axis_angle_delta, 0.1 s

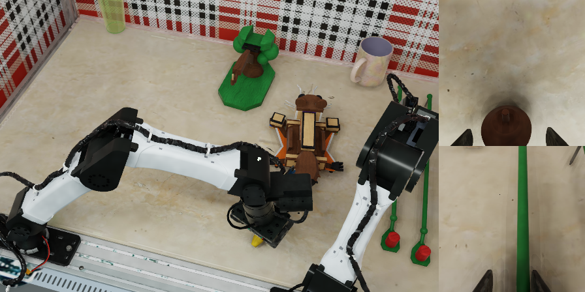R 484 -421 26, 77 5 -64, 4 -100 -2, 35. L 141 -167 37, 21 -10 -97, -41 -91 1, 68. Camera -397 -216 952, 62 17 -77, 27 -96 0

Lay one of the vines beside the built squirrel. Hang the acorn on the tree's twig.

right position: 1.1 -0.7 1.3; rotation: -0.44 -0.80 -0.41 2.7; gripper: 3.4
left position: 0.5 -0.1 -1.0; rotation: 0.64 0.15 0.75 0.6; gripper: 6.8
